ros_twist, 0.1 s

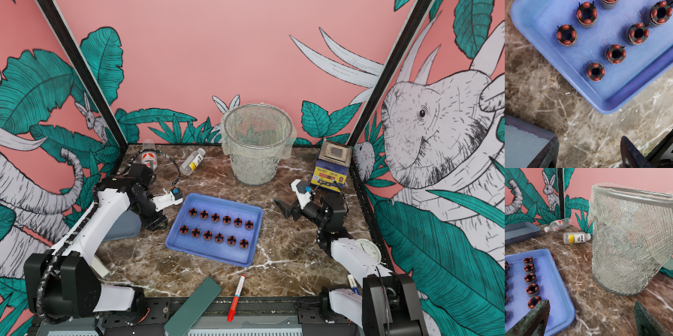R 329 -169 203, 70 69 -15, 71 -70 6, 79. L 256 257 144, 11 -18 -98, -82 -57 1, 54. Camera -125 -23 900, 63 -4 -77, -1 -100 4

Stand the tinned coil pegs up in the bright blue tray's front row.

right_twist: {linear: {x: 0.000, y: 0.000, z: 0.000}, angular: {x: 0.00, y: 0.00, z: 0.00}}
right_gripper: {position: 0.080}
left_twist: {linear: {x: 0.000, y: -0.006, z: -0.003}, angular: {x: 0.00, y: 0.00, z: 0.00}}
left_gripper: {position: 0.054}
